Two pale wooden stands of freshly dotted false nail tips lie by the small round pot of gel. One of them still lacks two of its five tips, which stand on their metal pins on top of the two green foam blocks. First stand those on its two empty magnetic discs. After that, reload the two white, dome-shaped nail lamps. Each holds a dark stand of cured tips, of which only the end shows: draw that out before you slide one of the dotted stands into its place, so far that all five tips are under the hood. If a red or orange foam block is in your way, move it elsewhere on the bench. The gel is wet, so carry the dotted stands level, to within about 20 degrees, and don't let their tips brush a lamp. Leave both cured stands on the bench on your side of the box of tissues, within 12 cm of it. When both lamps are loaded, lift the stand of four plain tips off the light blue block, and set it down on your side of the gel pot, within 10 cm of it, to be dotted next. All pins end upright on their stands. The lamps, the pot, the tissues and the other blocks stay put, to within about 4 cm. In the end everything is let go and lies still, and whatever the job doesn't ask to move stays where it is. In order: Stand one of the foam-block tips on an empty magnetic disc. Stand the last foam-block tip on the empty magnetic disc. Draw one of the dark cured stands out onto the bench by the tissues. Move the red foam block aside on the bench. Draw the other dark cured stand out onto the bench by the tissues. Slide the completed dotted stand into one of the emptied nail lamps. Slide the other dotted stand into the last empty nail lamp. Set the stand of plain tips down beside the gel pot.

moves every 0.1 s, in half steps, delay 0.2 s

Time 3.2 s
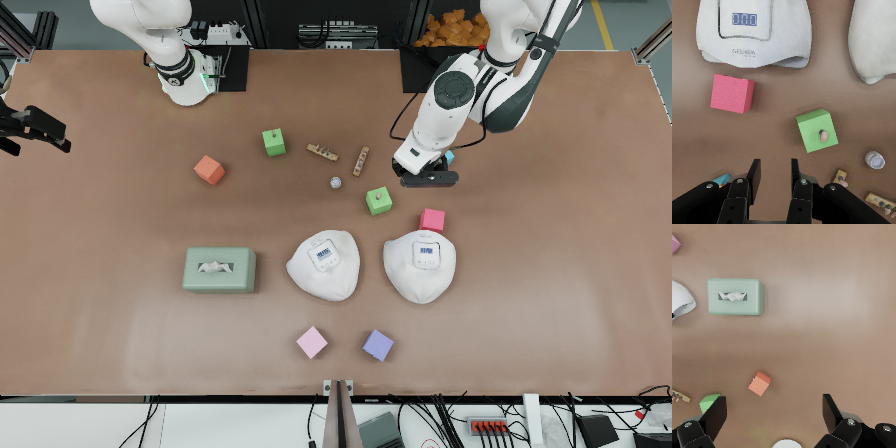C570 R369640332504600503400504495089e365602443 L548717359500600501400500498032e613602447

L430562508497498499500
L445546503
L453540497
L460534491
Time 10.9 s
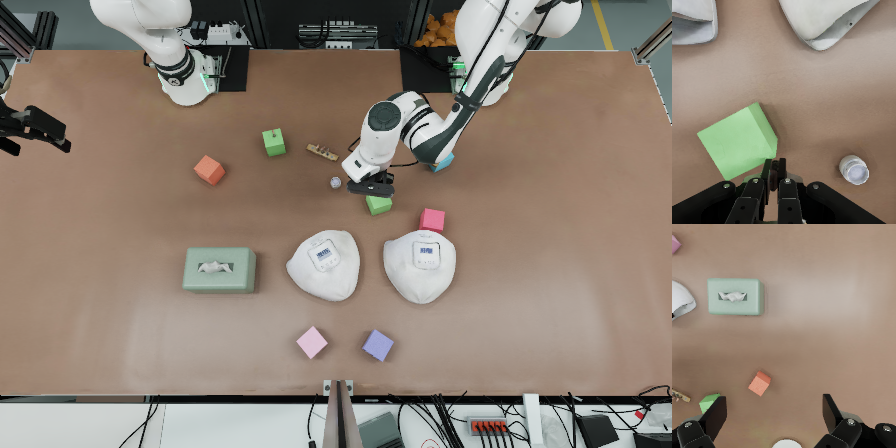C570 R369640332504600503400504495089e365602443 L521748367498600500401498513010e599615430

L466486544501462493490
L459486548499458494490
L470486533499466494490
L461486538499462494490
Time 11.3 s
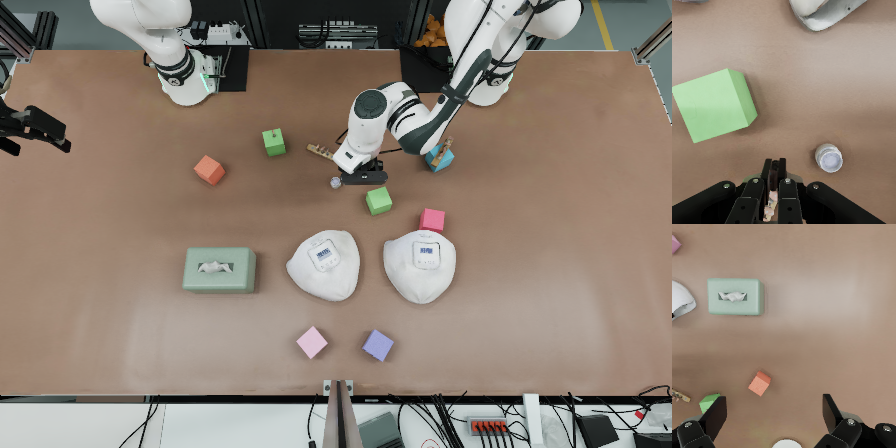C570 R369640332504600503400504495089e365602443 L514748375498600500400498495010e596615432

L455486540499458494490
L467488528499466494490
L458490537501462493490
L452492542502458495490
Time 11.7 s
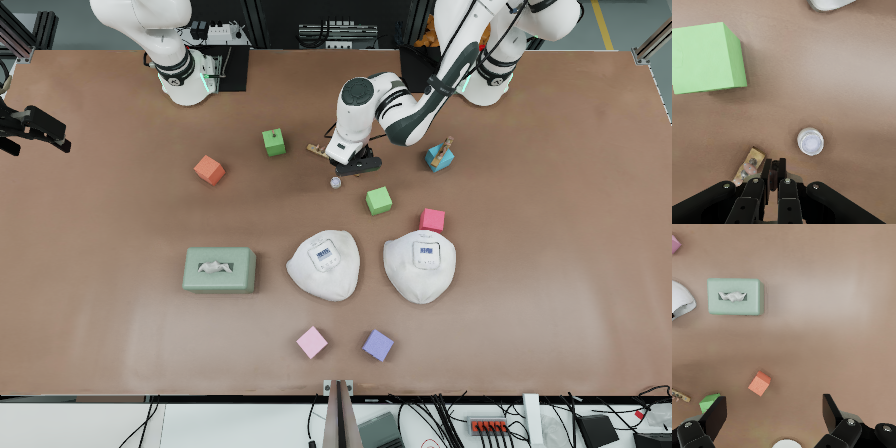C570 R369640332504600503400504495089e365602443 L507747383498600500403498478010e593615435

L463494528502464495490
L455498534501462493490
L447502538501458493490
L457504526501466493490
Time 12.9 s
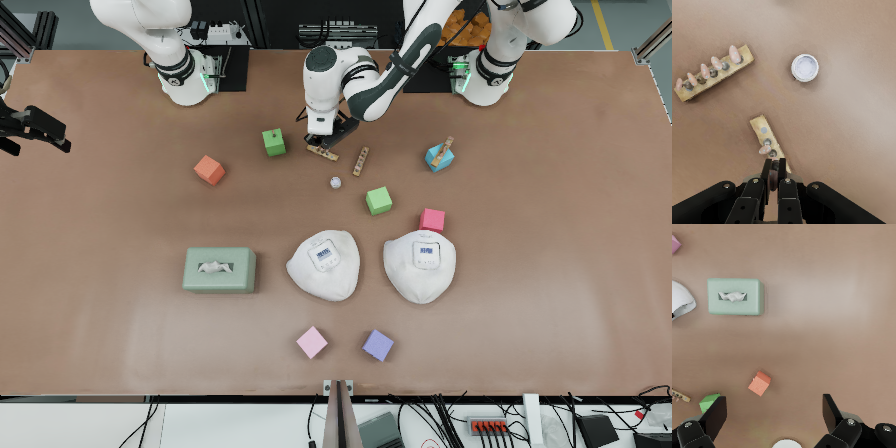C570 R369640332504600503400504495089e365602443 L487746404498600500426498433010e583618441

L478518505501482493490
L480522501499482494490
L481524503499484494490
L482520500499486494490
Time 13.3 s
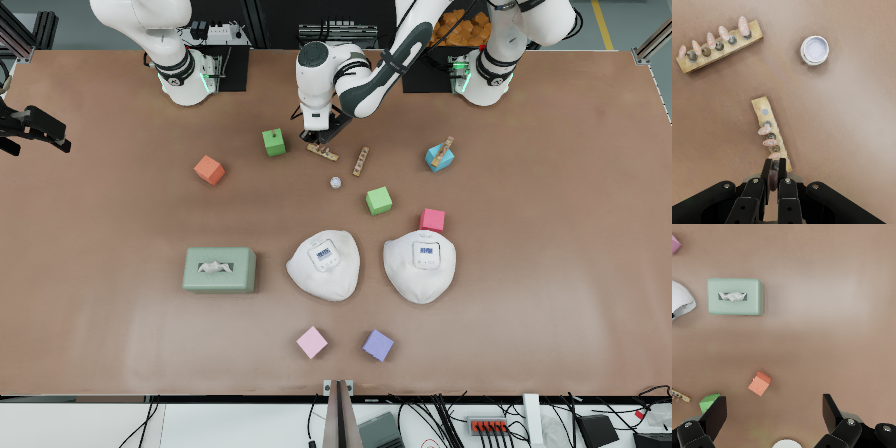C570 R369640332504600503400504495089e365602443 L483747407498600500432499426010e581619442

L482518500498486496490
L481516498498488496490
L481516498498488496490
L482514496498488496490
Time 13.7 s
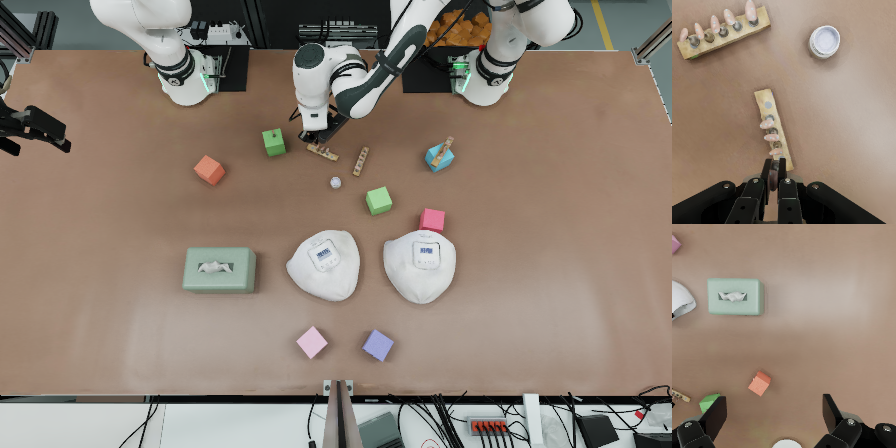C570 R369640332504600503400504495089e365602443 L481750409499600501436500423010e579621442

L485512492498490496490
L486510489498492496490
L489506488498494496490
L489506488498494496490
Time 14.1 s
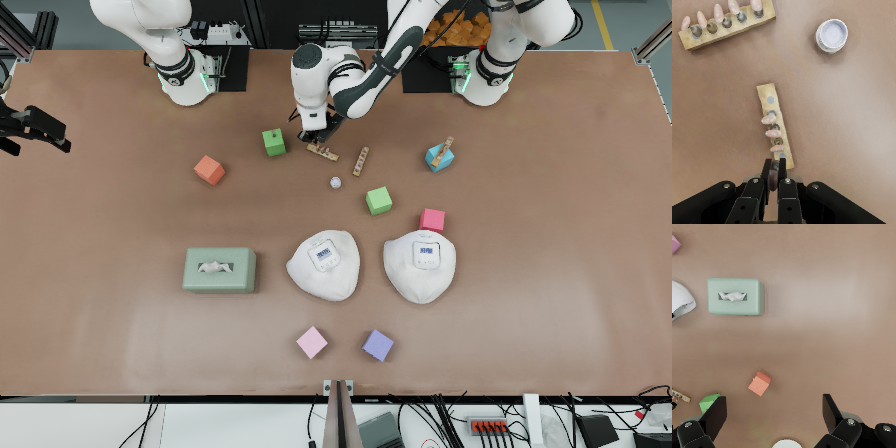C570 R369640332504600503400504495089e365602443 L480751410499600501438500421010e578622442

L492504488498494496490
L493504490498496496490
L494504492
L496504496
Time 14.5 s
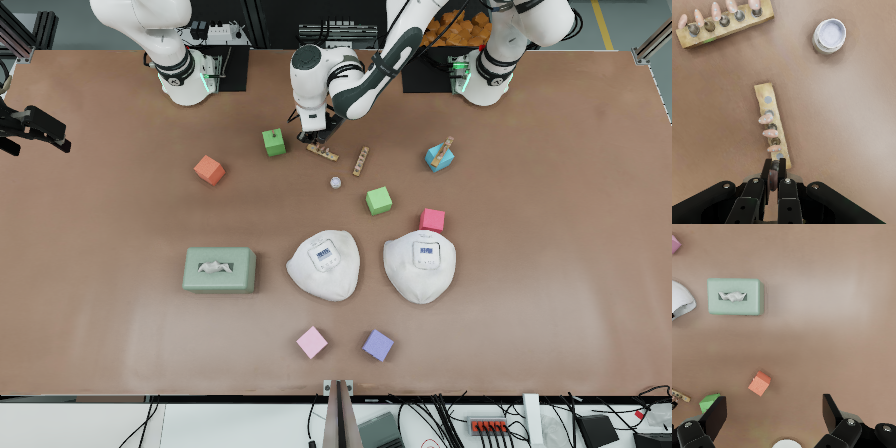C570 R369640332504600503400504495089e365602443 L480752410499600501439500421010e577623442

hold
hold
hold
L504498500
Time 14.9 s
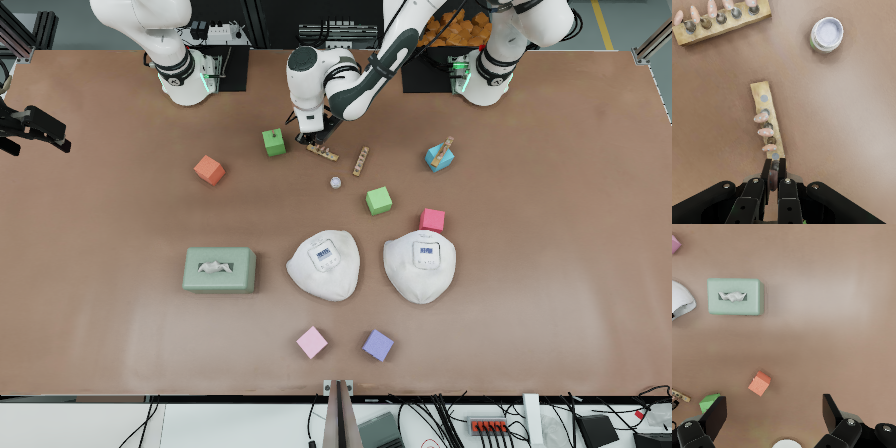C570 R369640332504600503400504495089e365602443 L479752409500600501440501420010e576624442

L504498500
L504498500
L504498500
L504498500
L504498500
L507512501
L510524502498498501490
L510526502
L510534502
L504534500
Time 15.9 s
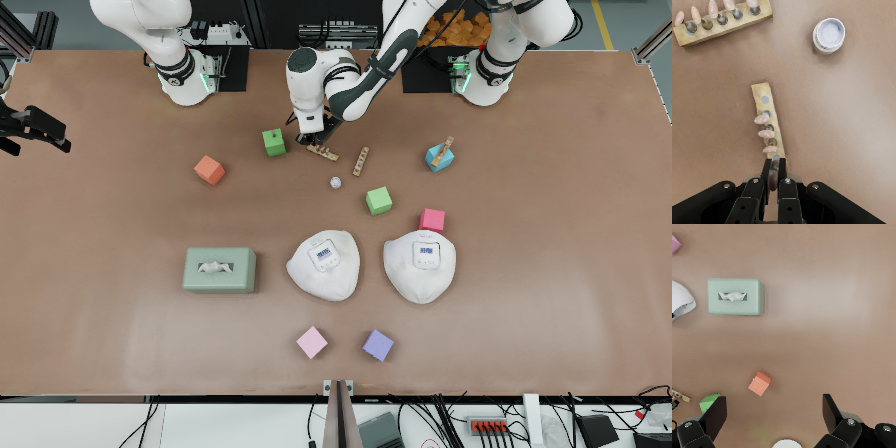C570 R369640332504600503400504495089e365602443 L479753409501600501440502420010e575624442

L500532500
L499530498
L497528499
L496526497
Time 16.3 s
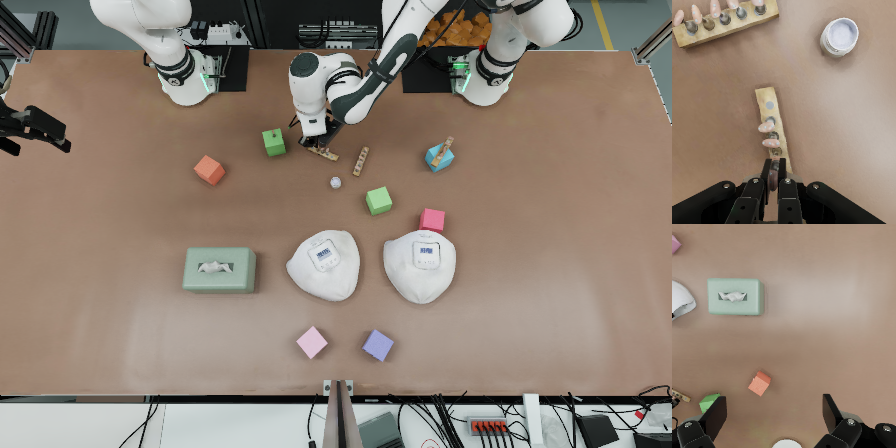C570 R369640332504600503400504495089e365602443 L481757410502600501441502419010e575625441

L497530499
L497536499
L497536499
L497536499
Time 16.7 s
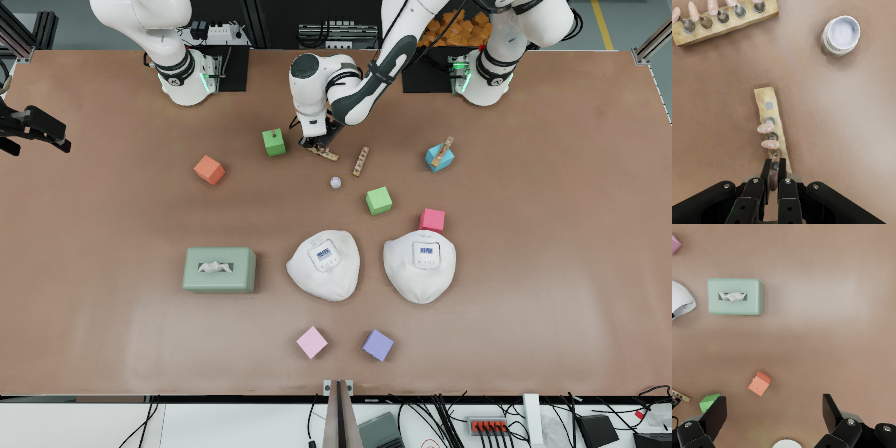C570 R369640332504600503400504495089e365602443 L481757409502600501441502419010e574625441

L499536498
L499536498
L499536498
L500536500
L500536500
L500536500
L500536500
L500536500
L500536500
L500536500
L500536500
L500536500
L500536500497500504522
L500536500497500504522
L500536500497500504522
L497530499497500504512
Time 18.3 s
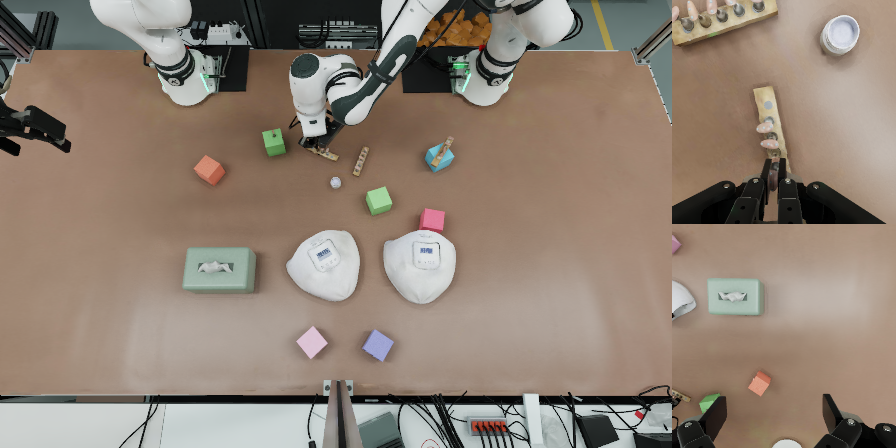C570 R369640332504600503400504495089e365602443 L481758409502600501441502419015e574626441

L495514498
L495498498
L496488497
L498486496
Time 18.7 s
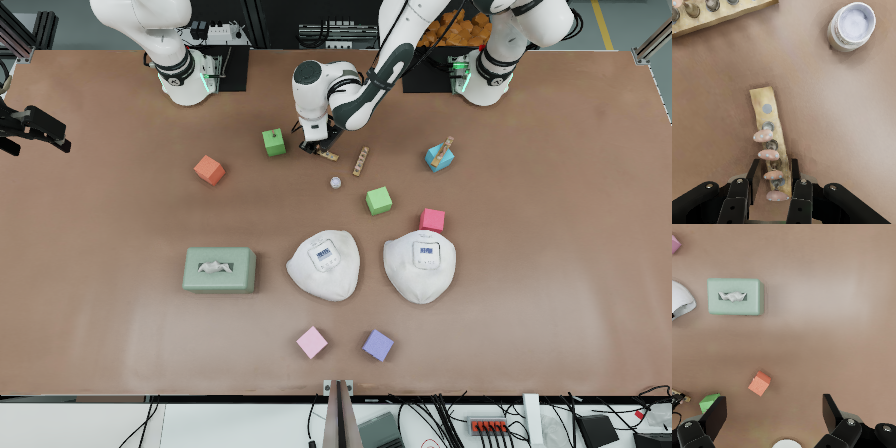C570 R369640332504600503400504495089e365602443 L481764410501600501441501419032e573628440

L501486497
L501488497
L502488499
L504464500
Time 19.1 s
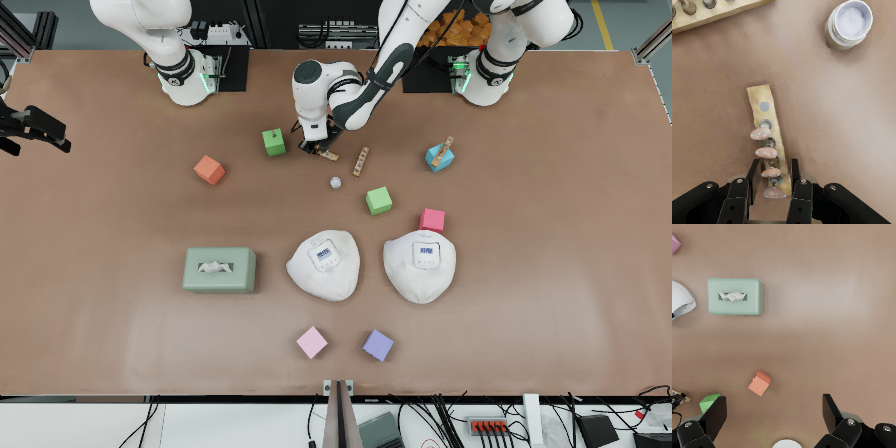C570 R369640332504600503400504495089e365602443 L480763409500600500441500419032e573628440

L505442502
L498422505501512497500
L491410509502524495500
L480426514503540496500
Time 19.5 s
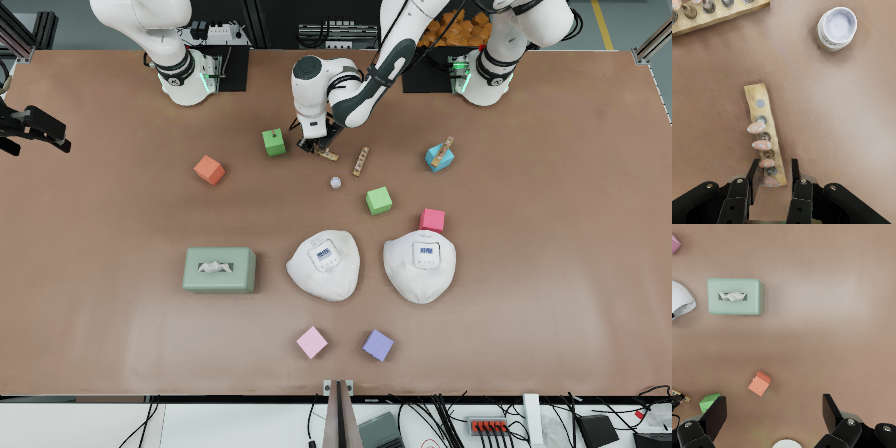C570 R369640332504600503400504495089e365602443 L479758408499600499441498419032e574626441

L468448516504550496500
L462472514504556496500
L459486512504558496500
L454492510505558497500
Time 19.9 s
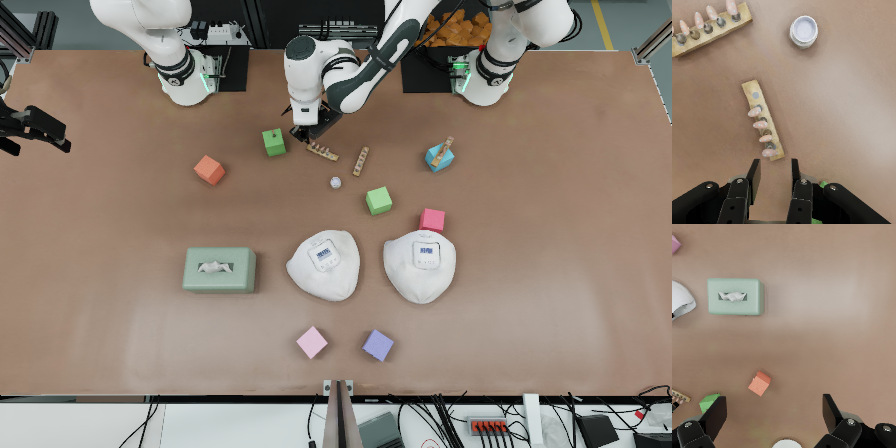C570 R369640332504600503400504495089e365602443 L476746409499600498428498430032e577622443

L448498508505558497500
L445502507507560496500
L445502506507560496500
L444502504507560496500
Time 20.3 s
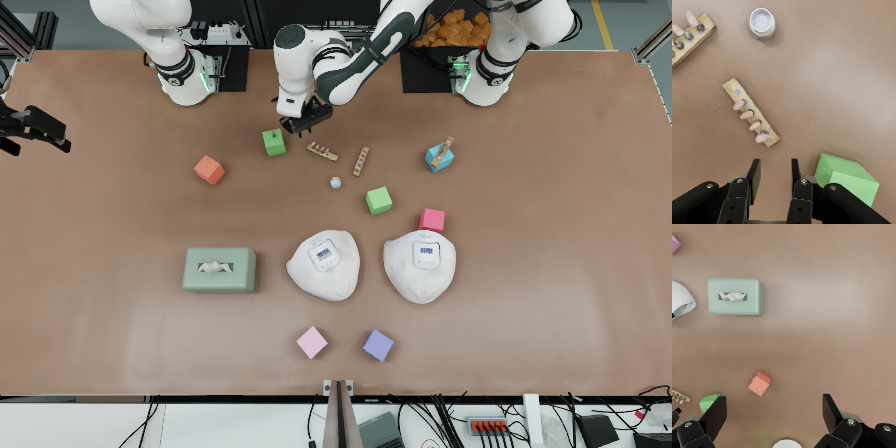C570 R369640332504600503400504495089e365602443 L471742411500600496412498453032e575623443

L444502504508558498500
L444502504508558498500
L445502503508558498500
L445502503508558498500
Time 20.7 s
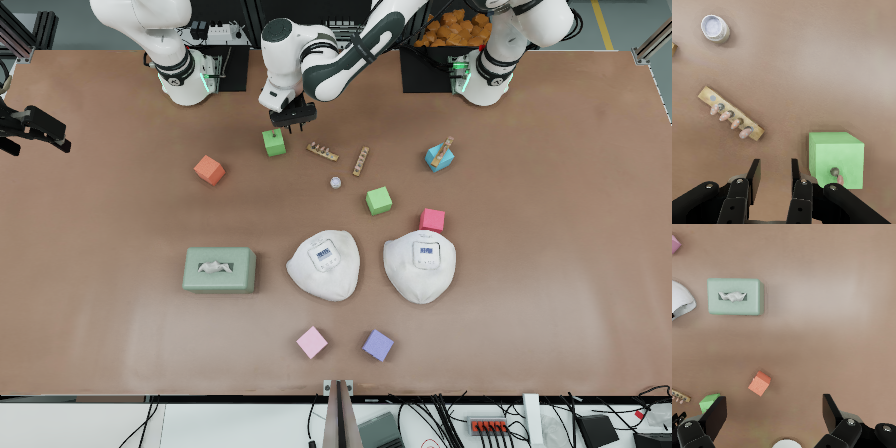C570 R369640332504600503400504495089e365602443 L465739412500600496402499480032e572626442

L444502504508558498500
L444504504510558497500
L444504504509558495500
L445506503508556498500
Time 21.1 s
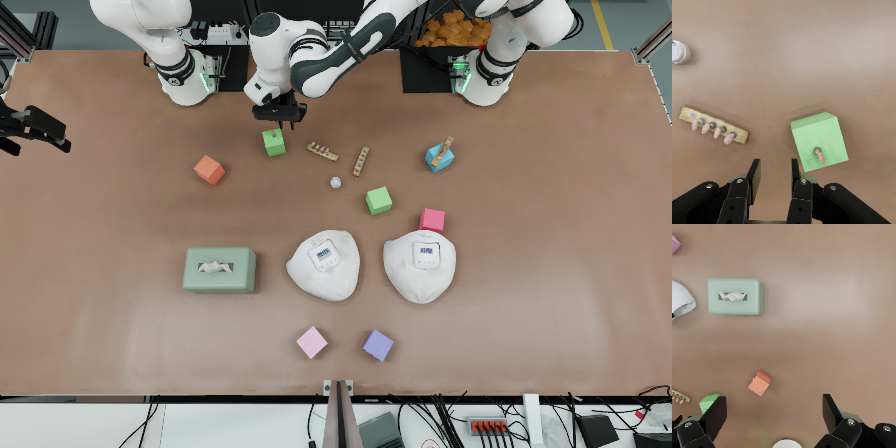C570 R369640332504600503400504495089e365602443 L459737413500600496400500508032e569631441

L447508502508550498500
L454510503508542498500
L462516504508536498500
L465520502508530498500
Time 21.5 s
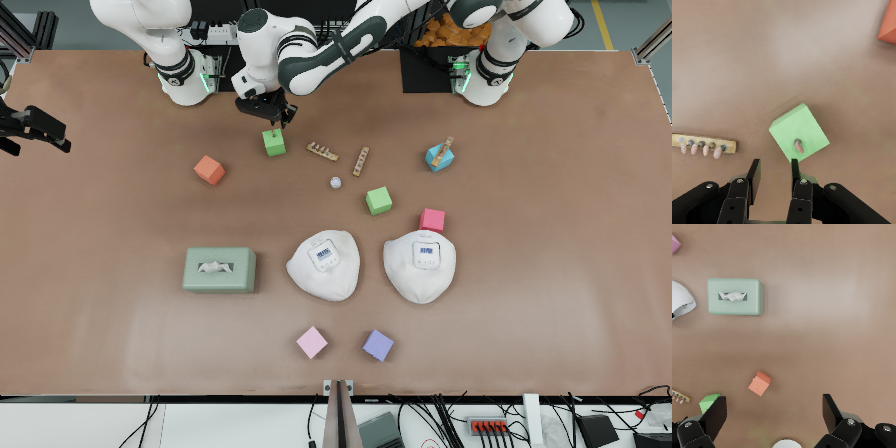C570 R369640332504600503400504495089e365602443 L453735414500600496406501533032e566636441

L470526502508526498500
L471528501508524498500
L471528501508524498500
L476524501508520498500
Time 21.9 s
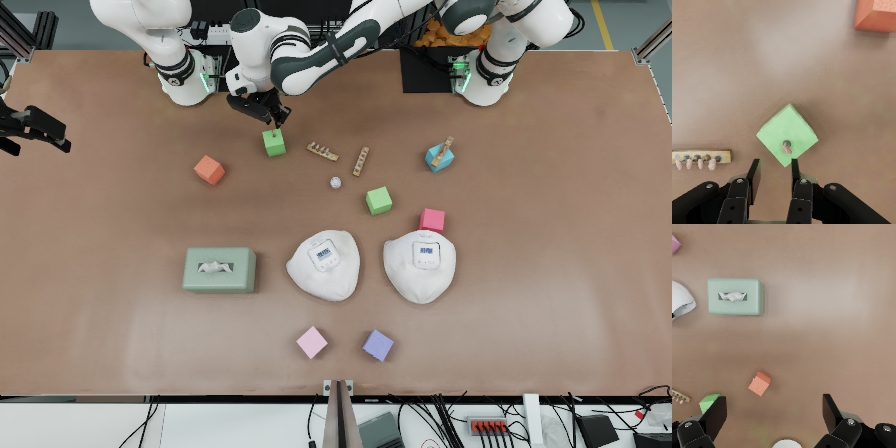C570 R369640332504600503400504495089e365602443 L449735414500600497411501546032e563640440

L482520500506514499500
L487518500506510499500
L492516502506508499500
L492514502508506498500
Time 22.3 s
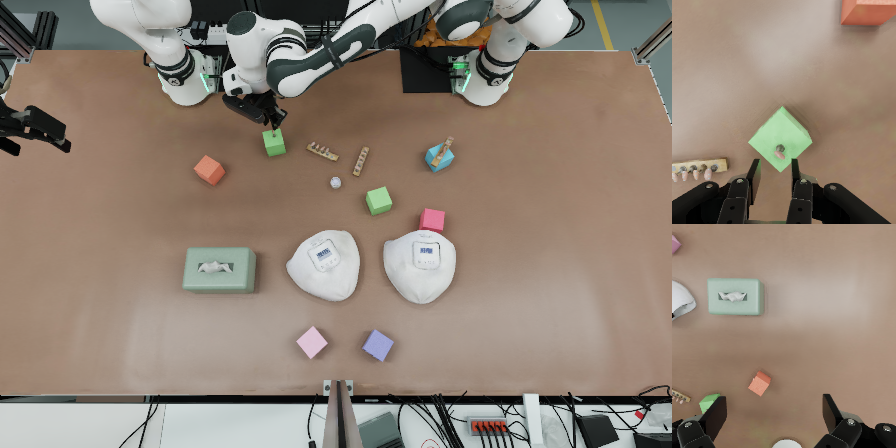C570 R369640332504600503400504495089e365602443 L447737414500600497414501552032e562643440

L492514502508506498500
L491514500506504499500
L492510497
L496506497
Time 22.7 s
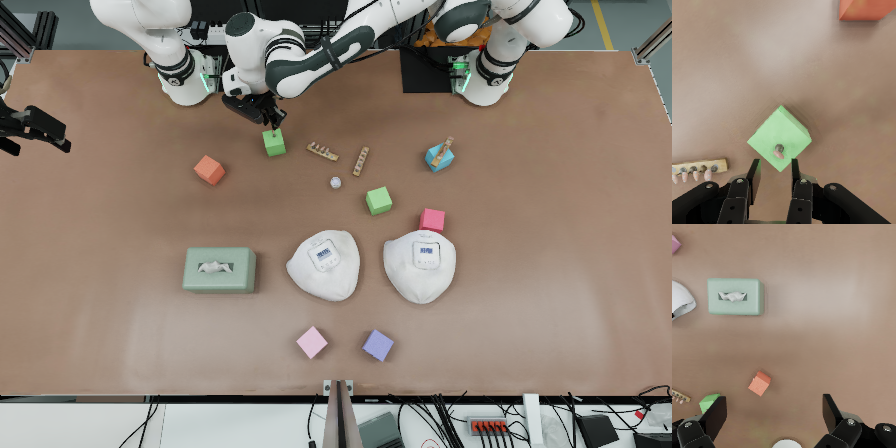C570 R369640332504600503400504495089e365602443 L446738414501600498416502554032e561645440

hold
L502494499
L503492501
L504494503
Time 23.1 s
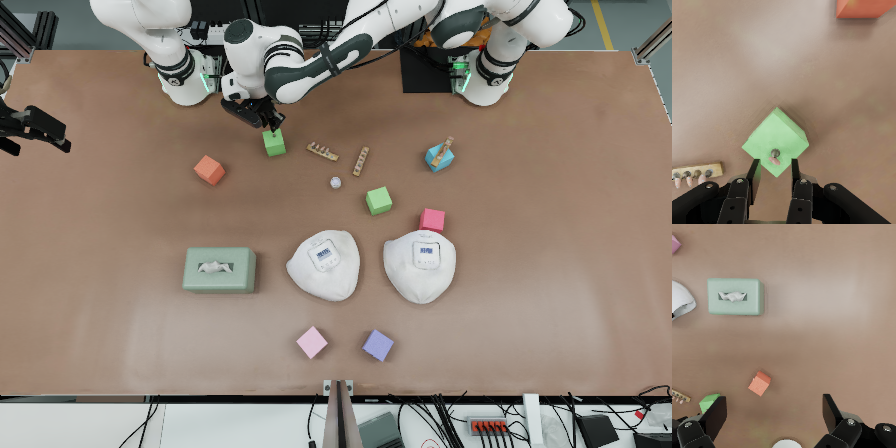C570 R369640332504600503400504495089e365602443 L445739414500600500416500554032e560647439

L504498503
L505498502
L504498500
L505498502
L505498502
L504498500
L504498504499482498500
L505498506499466498500
L504498507500452500500
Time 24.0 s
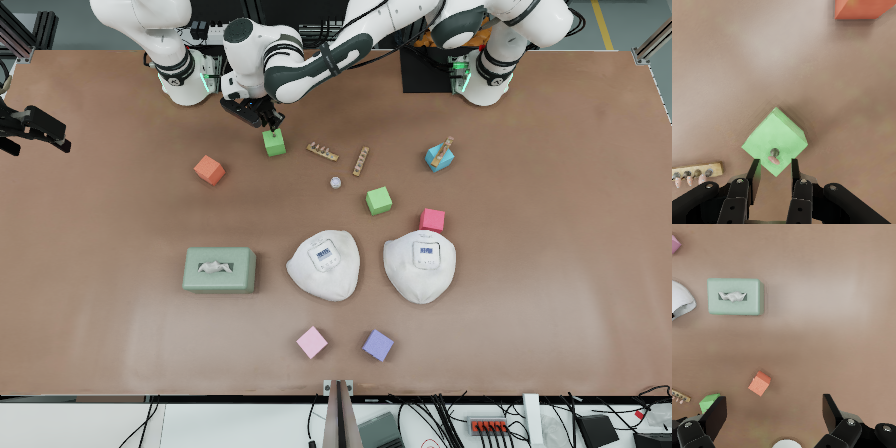C570 R369640332504600503400504495089e365602443 L445739414500600500416500554032e560647439

L503498510500446500500
L503496510500442500500
L502496513500440500500
L502496513501440502500
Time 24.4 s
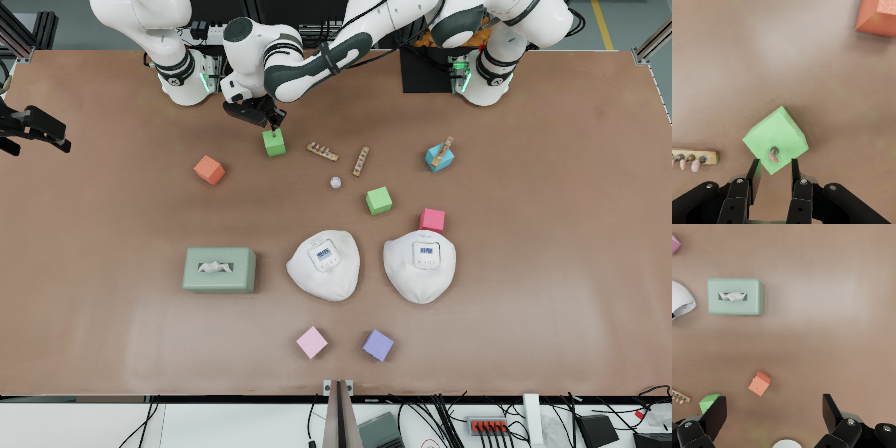C570 R369640332504600503400504495089e365602443 L445739414501600499407501536032e560647440

L500496513501440502500
L500496513501440502500
L499496512501440502500
L499498512502440504500
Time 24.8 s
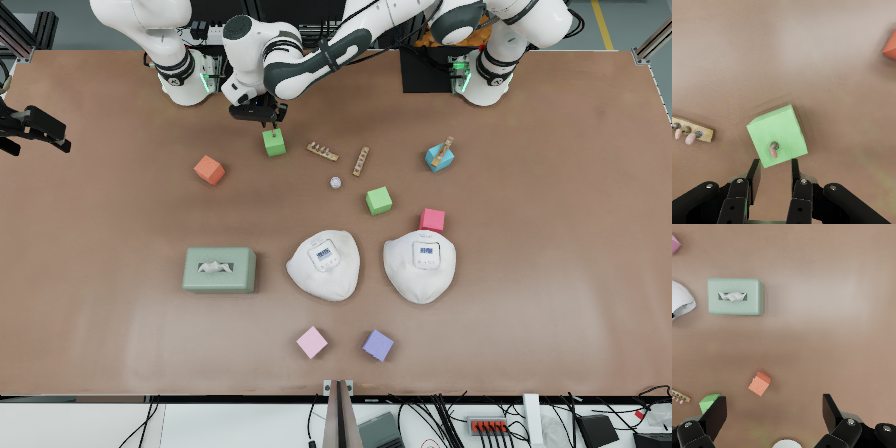C570 R369640332504600503400504495089e365602443 L445739416501600499400502508032e559647441

L499498512502438504500
L500518504502446504500
L499534498502454504500
L499534498502468504500
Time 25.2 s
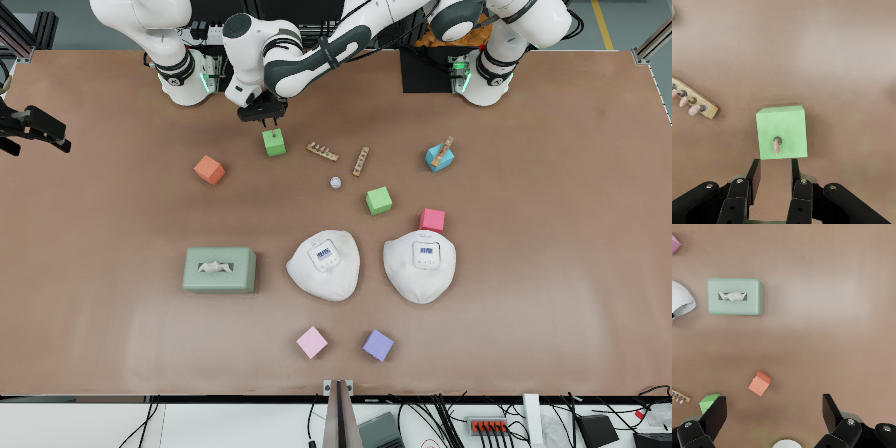C570 R369640332504600503400504495089e365602443 L446739417502600499402502479032e559646443

L498538496502480504500
L494538496501488506500
L490536498501490506500
L490536498503492505500
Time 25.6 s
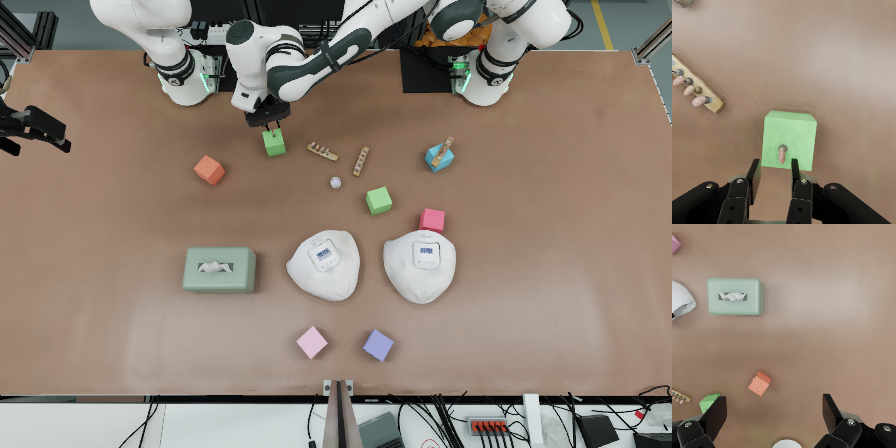C570 R369640332504600503400504495089e365602443 L447743416503600499406503467032e559646443

L488528499503492505500
L486528498503494505500
L484528499504494507500
L484532499504494507500
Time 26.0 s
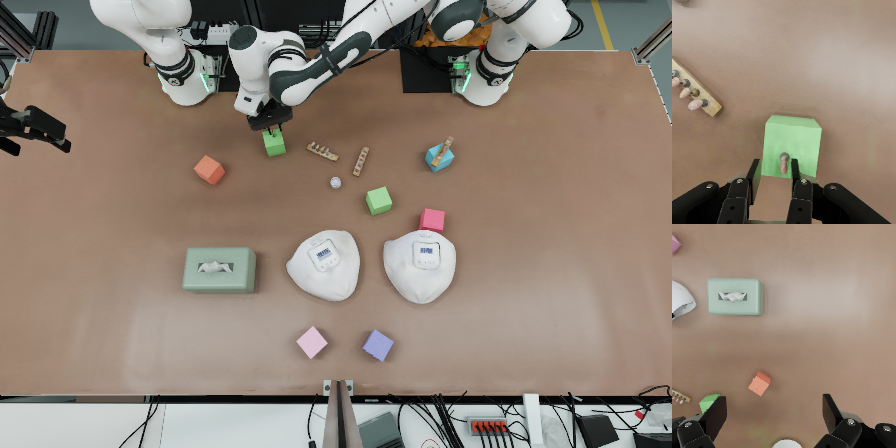C570 R369640332504600503400504495089e365602443 L448746415503600499406503466032e559646442

L484534499504494507500
L485528501503494505500
L485522501503494505500
L485516501503494505500
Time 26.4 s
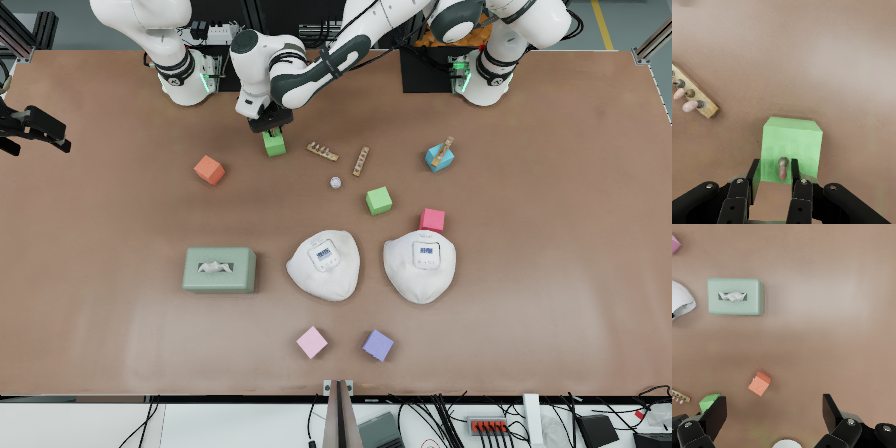C570 R369640332504600503400504495089e365602443 L448748415503600499406502466032e559647442

L482512500504494507500
L482512500504494507500
L482512500504494507500
L487512500503494505500
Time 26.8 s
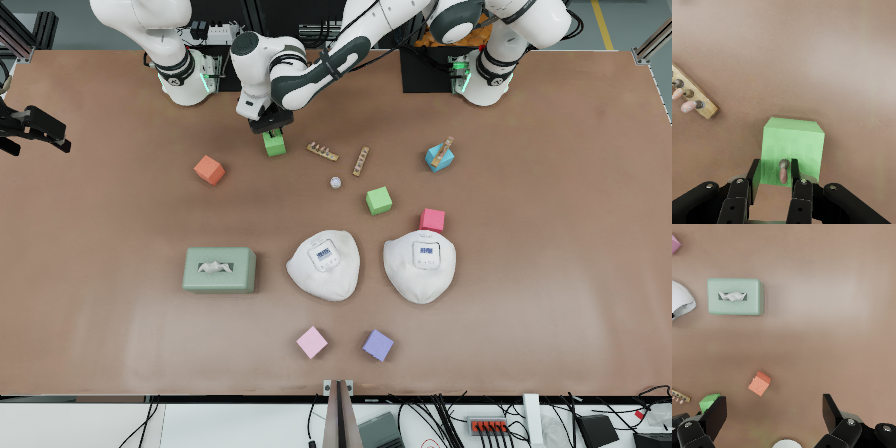C570 R369640332504600503400504495089e365602443 L448749415503600499406502465032e558648442

L491510500
L495506503
L496500502
L496496502
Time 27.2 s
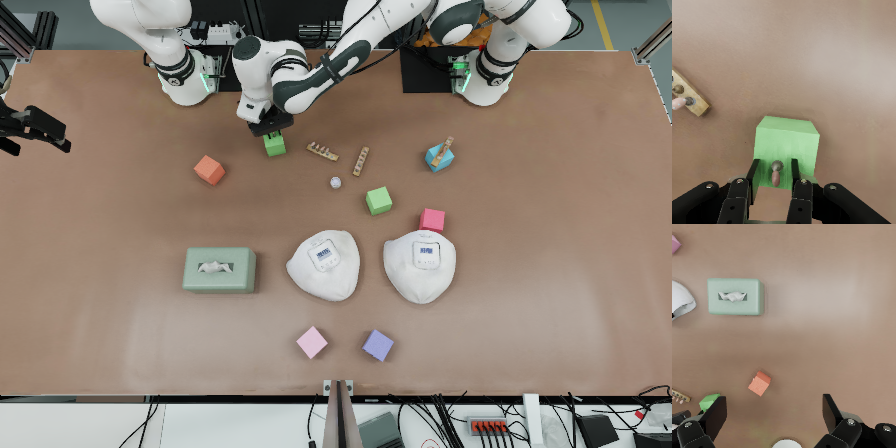C570 R369640332504600503400504495089e365602443 L447751415500600500407501463032e558648442

L498496501
hold
L499496498
L499496498
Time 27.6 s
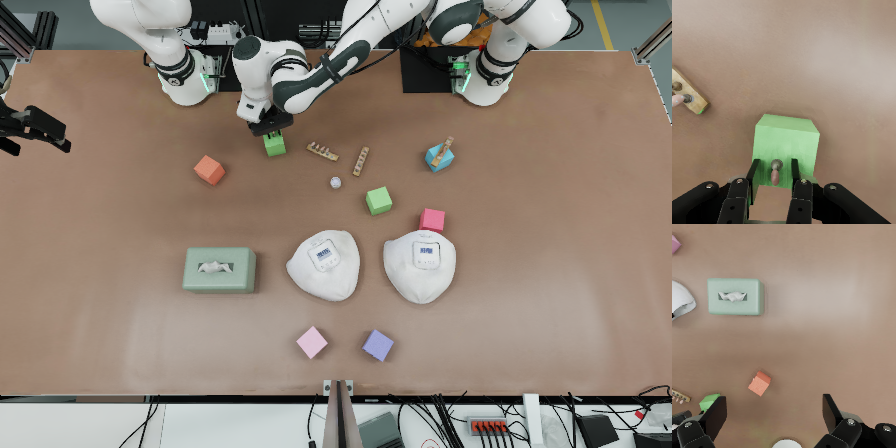C570 R369640332504600503400504495089e365602443 L446751415500600500407500463032e558649442

hold
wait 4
L503500501499500498468
L503500501499500498468
L503500501499500498470
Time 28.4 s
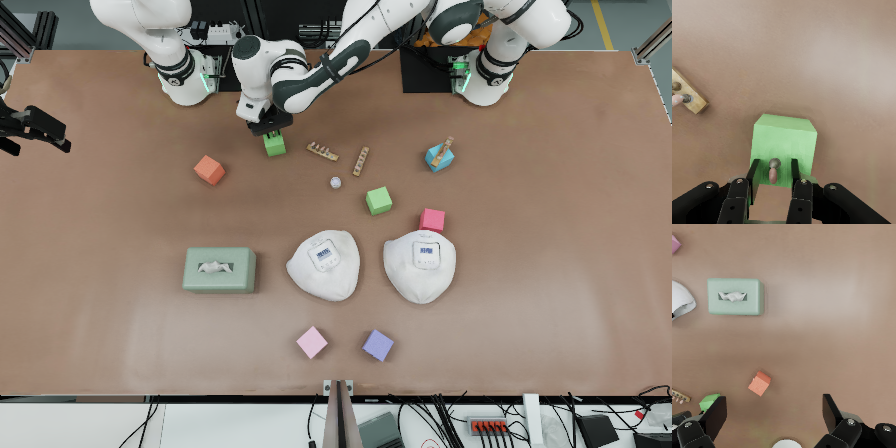C570 R369640332504600503400504495089e365602443 L446751415500600500407500463031e558649442

L502500499499500498485
L504500498499500498490
L504500498499500498490
L502500499500500500490
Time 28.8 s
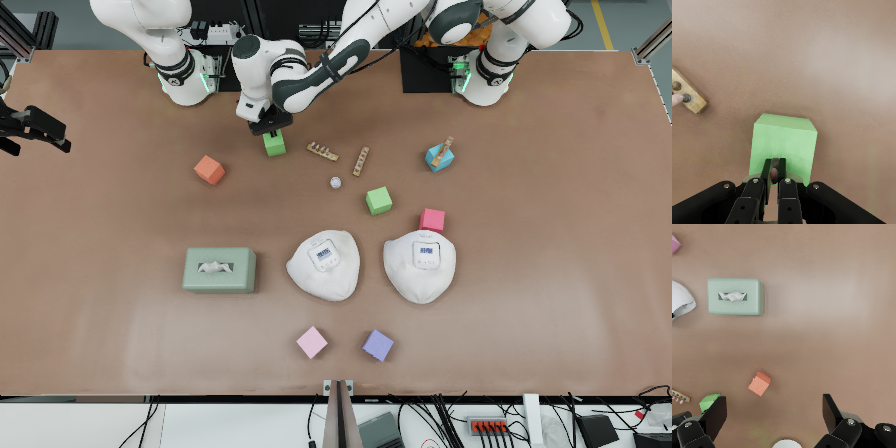C570 R369640332504600503400504495089e365602443 L446751415500600500407500463010e558649442

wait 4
L513480498500494500490
L525460496500488500490
L555456493500474500490
L583456492500462500490
